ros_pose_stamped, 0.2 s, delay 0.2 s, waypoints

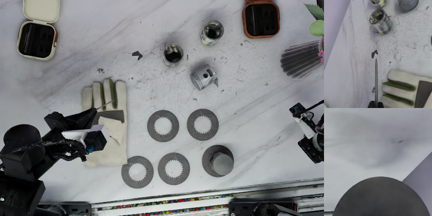R 216 -447 77, -9 -41 -91, 61 -75 28, 57. L 295 164 193, 61 -57 -55, -78 -33 -53, 2. Camera 274 12 865, 5 -2 -100, -1 -100 2
right_pose: {position: {x: 0.2164, y: -0.4468, z: 0.0773}, orientation: {x: 0.928, y: 0.305, z: -0.107, w: 0.186}}
right_gripper: {position: 0.0572}
left_pose: {position: {x: 0.2951, y: 0.1637, z: 0.1929}, orientation: {x: 0.665, y: -0.577, z: 0.474, w: 0.014}}
left_gripper: {position: 0.0020}

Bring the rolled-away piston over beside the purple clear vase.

right_pose: {position: {x: 0.2707, y: -0.4177, z: 0.1040}, orientation: {x: 0.945, y: 0.174, z: 0.049, w: 0.273}}
right_gripper: {position: 0.0167}
left_pose: {position: {x: 0.2955, y: 0.1635, z: 0.1928}, orientation: {x: 0.664, y: -0.578, z: 0.474, w: 0.017}}
left_gripper: {position: 0.0000}
